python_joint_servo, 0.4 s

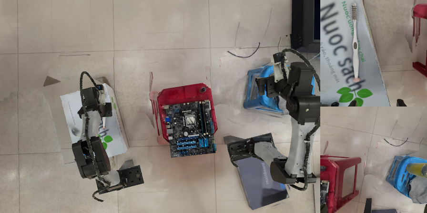R joints -13 77 98 -83 -5 -10, 276 -353 765, 47 -1 -88, -1 -100 1, 93. L joints 2 114 59 -32 5 13, 333 307 413, 6 -7 -100, -19 -98 6, 38. Camera 230 64 1794, 4 -1 -100, -24 -97 0
right.servo_j([-0.219, 1.343, 1.710, -1.457, -0.091, -0.181])
right.gripper.move(0.093)
left.servo_j([0.028, 1.985, 1.033, -0.556, 0.080, 0.220])
left.gripper.move(0.038)

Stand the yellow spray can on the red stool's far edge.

left.servo_j([0.104, 1.975, 0.977, -0.429, 0.063, 0.359])
left.gripper.move(0.037)
